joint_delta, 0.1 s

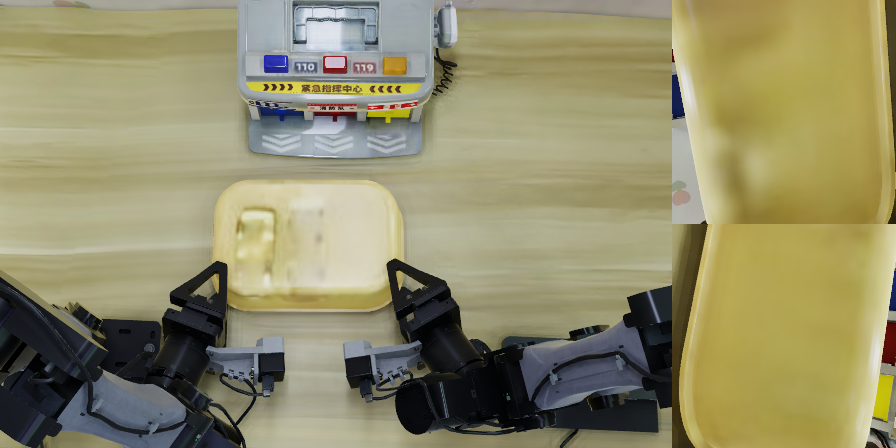R joints 104 78 9 17 61 -40, 89 -80 44, 77 50 -39, 34 19 92, 66. L joints -122 94 25 -50 -62 -34, 76 139 41, 88 -28 -39, -38 10 -92, 66. Camera -87 -10 1053, 24 1 -97, 4 -100 0

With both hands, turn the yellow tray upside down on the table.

R500501500492503500459 L499490501487498495493
